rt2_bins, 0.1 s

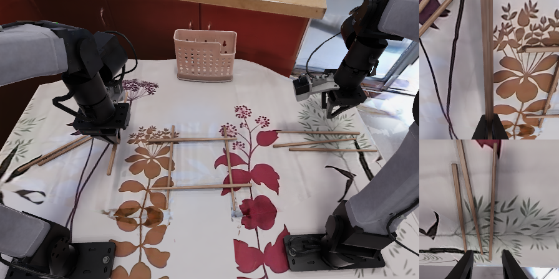R 317 -335 108, -2 0 -100, 100 -4 -2, 32. L 245 196 96, 1 0 -100, -1 -100 0, 6. Camera -80 -2 545, 58 -4 -82, -4 -100 2

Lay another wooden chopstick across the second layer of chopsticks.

0 128 126 119 128 128 127 164 123 117 128 128 128 128 255
